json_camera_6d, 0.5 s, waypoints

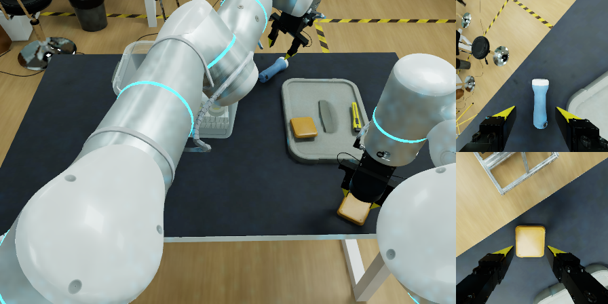R 310 111 891, -1 65 76, -85 -41 34, 54. L 160 -316 1196, -20 47 86, 70 68 -21, 62. Camera 795, 1 -65 -76
{"right": {"position": [0.310, 0.111, 0.891], "rotation": [-0.530, 0.643, -0.553, -0.848, -0.409, 0.337], "gripper": 0.054}, "left": {"position": [0.160, -0.316, 1.196], "rotation": [0.688, -0.556, 0.466, 0.697, 0.684, -0.214], "gripper": 0.062}}

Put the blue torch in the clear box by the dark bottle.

{"right": {"position": [0.310, 0.111, 0.891], "rotation": [-0.530, 0.643, -0.553, -0.848, -0.409, 0.337], "gripper": 0.054}, "left": {"position": [0.161, -0.299, 1.209], "rotation": [0.689, -0.548, 0.474, 0.698, 0.680, -0.227], "gripper": 0.061}}
